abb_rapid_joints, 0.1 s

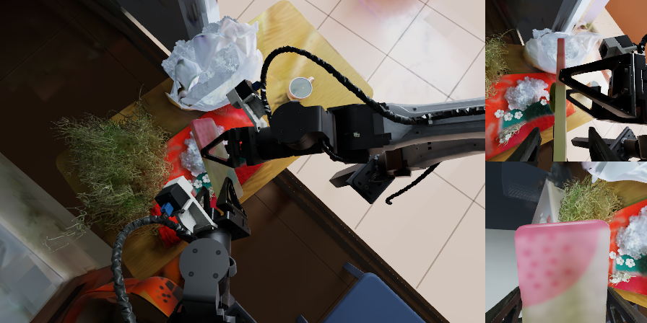R joints 45 75 53 -4 -2 76, 291 -10 237, 61 66 -44, -12 -47 -87, 82. L joints -49 63 56 -24 -3 -34, 240 44 267, 60 -62 -51, -42 -78 46, 48. Camera 180 40 795, 11 -12 -99, -71 -70 0
T_ROB_R: MoveAbsJ [44.9,74.8,52.6,-3.9,-2.0,75.7], vmax, fine, tool0;
T_ROB_R: g_MoveTo 81.9;
T_ROB_L: MoveAbsJ [-49.4,63.0,56.2,-24.0,-3.0,-34.2], vmax, fine, tool0;
T_ROB_L: g_MoveTo 48.1;

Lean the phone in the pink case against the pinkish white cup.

T_ROB_R: g_MoveTo 71.4;
T_ROB_L: MoveAbsJ [-49.0,63.0,54.9,-23.5,-1.7,-33.2], vmax, fine, tool0;
T_ROB_L: g_MoveTo 47.7;
